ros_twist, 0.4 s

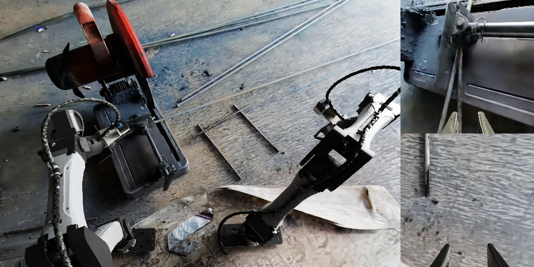R 308 -491 128, 36 24 -90, 53 -85 -2, 38. L 286 247 171, 57 -17 -80, -74 -53 -41, 22. Camera -101 -32 842, 52 -3 -86, -5 -100 0

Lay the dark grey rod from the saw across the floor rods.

right_twist: {linear: {x: 0.000, y: 0.000, z: 0.000}, angular: {x: 0.00, y: 0.00, z: 0.00}}
right_gripper: {position: 0.038}
left_twist: {linear: {x: 0.007, y: 0.060, z: -0.006}, angular: {x: 0.03, y: -0.04, z: 0.01}}
left_gripper: {position: 0.023}
